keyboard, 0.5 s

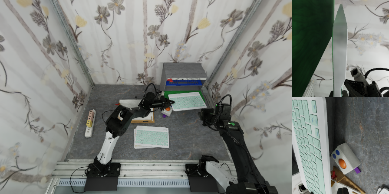R 362 662 398, -13 69 71, 10 72 -69, 0. L 205 686 501, 99 3 13, 2 -100 3, 7. Camera 878, 1 78 63, 100 -2 0

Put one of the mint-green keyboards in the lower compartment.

R> a23 f2 w32 k17 e5 j8 L> d1 w41 x7
